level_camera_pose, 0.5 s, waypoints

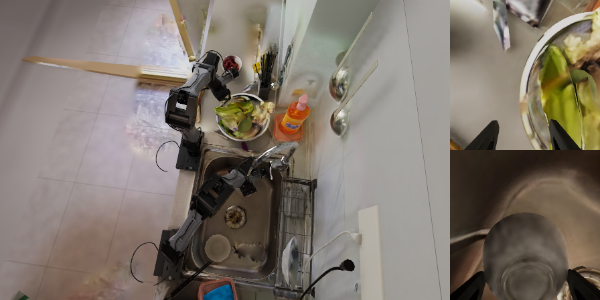R 110 1333 321, 25 96 10, 38 -1 -92, 90. L 3 1110 696, 47 88 10, 46 -15 -88, 56. Camera 1428, 0 94 35, 100 0 0
R527833330525596510538499408090 L501778424547588510546485412056

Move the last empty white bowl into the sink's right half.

R528834327525597508535499406048 L501778424547588510546485412057
